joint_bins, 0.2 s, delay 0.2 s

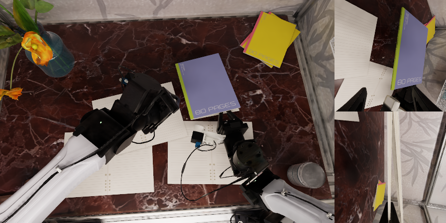R joints 32 82 13 55 25 -84, 331 -181 127, 97 11 -21, 21 2 98, 2. L joints -40 98 79 -31 8 -76, 332 -15 181, 38 -53 -76, 39 -65 65, 66. Camera 154 8 758, 27 -3 -96, -6 -100 2

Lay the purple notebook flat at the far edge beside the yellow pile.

111 158 156 132 119 126 0 157 127 117 104 136 180 147
